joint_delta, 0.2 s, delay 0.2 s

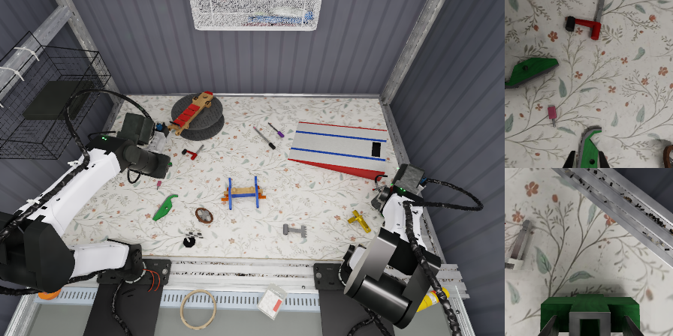R joints -31 58 26 -29 9 17, 188 -451 50, 32 -39 -86, -78 -63 -1, 48. L joints -12 68 53 -50 2 3, 270 244 134, 41 -11 -90, -26 -97 0, 17. Camera -189 -47 818, 56 3 -83, 3 -100 -1

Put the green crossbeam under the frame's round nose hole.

R500500498502499500452 L500500500500500500501
